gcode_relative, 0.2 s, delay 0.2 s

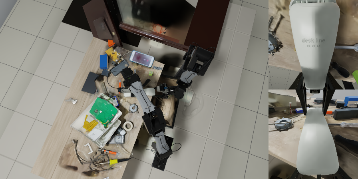R 178 -9 12, 88 36 -30, 38 -93 2, 47. L 277 32 61, -19 -7 -98, 36 -93 -1, 39. Camera 215 264 1153, 8 -21 -97, -94 -34 -1

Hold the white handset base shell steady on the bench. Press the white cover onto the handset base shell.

T1 G91 G1 X0.0 Y0.0 Z0.0 A-0.2 B0.0 C0.1 S42.1
T2 G91 G1 X0.1 Y-0.1 Z-5.3 A0.0 B-0.1 C0.9 S34.1
